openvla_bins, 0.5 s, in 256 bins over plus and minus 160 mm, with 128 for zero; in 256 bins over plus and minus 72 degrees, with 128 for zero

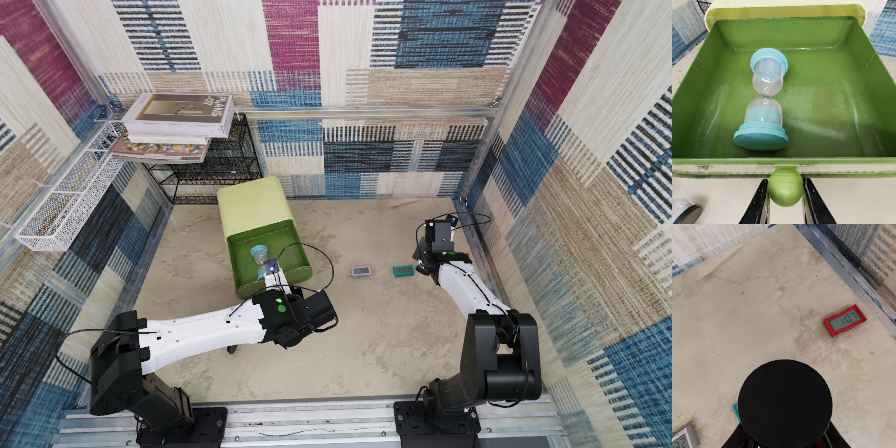R 284 82 917, 24 -3 97, 88 42 -20, 35. L -147 165 785, -30 -27 91, 94 -26 23, 23. Camera 904, 0 -63 -78

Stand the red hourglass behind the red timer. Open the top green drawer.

190 77 160 162 140 111 0 128 128 128 128 128 128 0
